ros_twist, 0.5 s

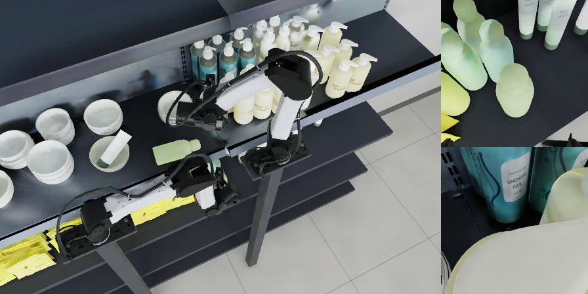R 241 -172 98, 74 -36 -56, -44 -90 -1, 69. L 130 -148 -302, 68 -39 -62, -51 -86 -1, 80. Camera -516 156 1116, 48 -23 -84, -43 -90 0

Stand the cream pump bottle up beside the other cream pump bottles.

right_twist: {linear: {x: -0.002, y: 0.003, z: -0.001}, angular: {x: 0.01, y: 0.00, z: 0.01}}
right_gripper: {position: 0.029}
left_twist: {linear: {x: 0.000, y: 0.000, z: 0.000}, angular: {x: 0.00, y: 0.00, z: 0.00}}
left_gripper: {position: 0.080}
